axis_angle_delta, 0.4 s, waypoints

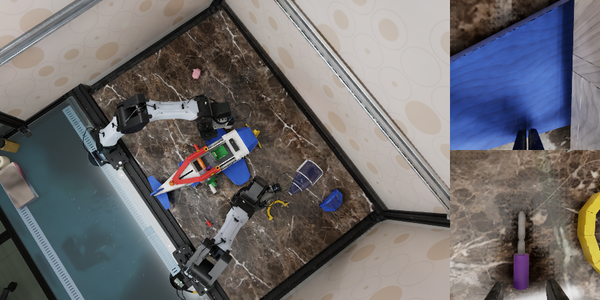R 384 -225 28, 39 -11 -92, -24 -97 1, 36. L 354 92 30, -18 -29 -94, -27 -91 33, 3. Camera 262 -157 1346, 9 12 -99, 81 -59 0

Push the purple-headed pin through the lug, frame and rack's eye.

right position: 1.0 -0.1 -1.2; rotation: 0.23 -0.97 0.10 0.9; gripper: 3.6
left position: 0.2 -0.1 0.1; rotation: -0.21 -0.97 -0.11 0.3; gripper: 0.1
